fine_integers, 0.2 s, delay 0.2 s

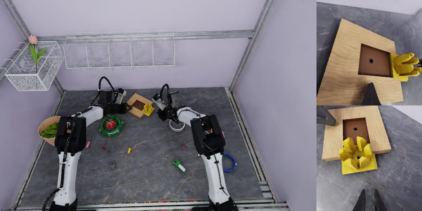R 538 -73 33, 50 52 -69, 73 -69 1, 14. L 575 98 30, 46 -68 -57, -46 -73 50, 0. Camera -106 -60 888, 63 -1 -78, -2 -100 -1
53768,-7288,3250,-24170,-10494,-10454,1371,57541,9795,3005,22793,-3639,8320,0

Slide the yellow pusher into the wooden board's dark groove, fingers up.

53979,-5098,2323,-23483,-11004,-10335,988,57633,9869,2302,22802,-3666,8447,0
